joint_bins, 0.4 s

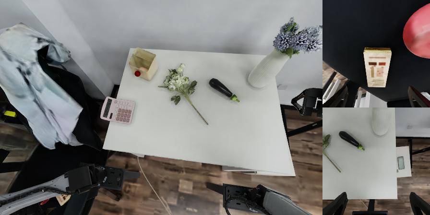R joints -14 77 99 -84 -6 -11, 273 -357 314, 48 0 -88, -2 -100 -1, 93. L joints 119 155 89 -35 3 -23, -177 641 -199, 13 -12 -98, 60 80 -1, 90. Camera 52 -2 716, 38 12 -92, 13 -99 -7

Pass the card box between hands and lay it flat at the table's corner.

128 128 128 128 128 128 255 125 152 132 147 128 130 249
